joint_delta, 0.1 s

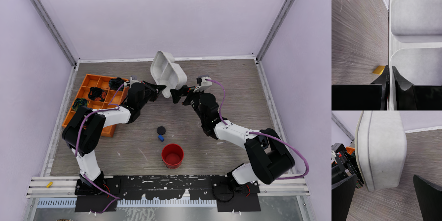R joints 30 82 37 44 5 25, 385 -79 204, 90 44 -3, 38 -82 -44, 90. L joints -31 108 57 36 -3 -78, 449 11 138, 85 -44 -27, 14 -31 94, 4. Camera -141 -35 952, 49 3 -87, -1 -100 -4

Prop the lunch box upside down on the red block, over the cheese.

R495544535525489513501 L500500500500500500496
